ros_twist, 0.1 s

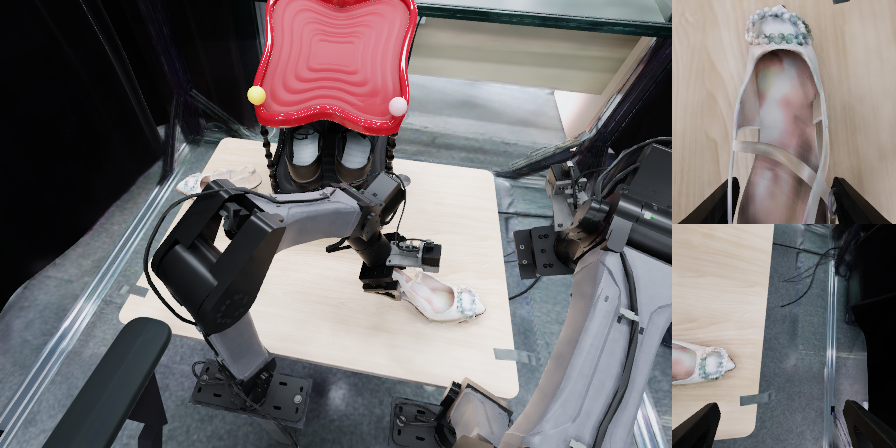R 227 -278 251, 52 -22 -83, 9 -95 31, 91. L 238 -60 69, -4 -54 -84, -100 8 -1, 69. Camera -121 0 700, 60 11 -79, 18 -98 0

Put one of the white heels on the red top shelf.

right_twist: {linear: {x: 0.000, y: 0.000, z: 0.000}, angular: {x: 0.00, y: 0.00, z: 0.00}}
right_gripper: {position: 0.092}
left_twist: {linear: {x: -0.001, y: 0.003, z: 0.089}, angular: {x: -0.03, y: 0.02, z: 0.00}}
left_gripper: {position: 0.029}
